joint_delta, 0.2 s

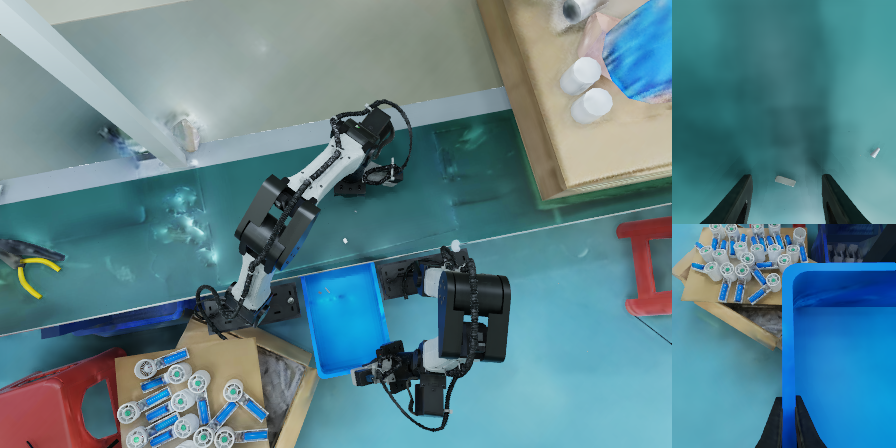R joints 164 97 22 0 43 69, -183 -30 -37, 0 71 -71, 100 0 0, 8. L joints -48 118 83 -60 2 54, 235 -67 16, -9 4 -100, -97 21 9, 49. Camera -18 12 1082, 16 -3 -99, -19 -98 0

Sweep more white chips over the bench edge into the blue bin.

R500500500500500500492 L498471449527505472499
